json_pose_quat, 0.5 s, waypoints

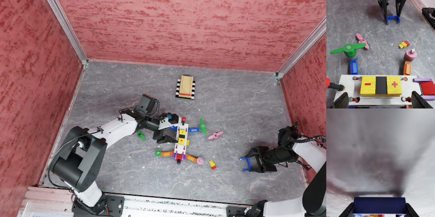R 209 -321 23, -9 42 -90, -99 -16 3, 56. L 293 14 106, -10 -88 -47, -99 8 6, 75. Camera 25 54 827, 47 3 -88, 8 -100 1
{"right": {"position": [0.209, -0.321, 0.023], "rotation": [0.131, -0.741, 0.635, 0.176], "gripper": 0.056}, "left": {"position": [0.293, 0.014, 0.106], "rotation": [0.397, 0.592, -0.618, 0.331], "gripper": 0.075}}

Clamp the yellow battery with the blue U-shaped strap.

{"right": {"position": [0.248, -0.271, 0.113], "rotation": [0.104, -0.798, 0.590, -0.067], "gripper": 0.043}, "left": {"position": [0.303, 0.068, 0.104], "rotation": [0.322, 0.837, -0.357, 0.261], "gripper": 0.059}}
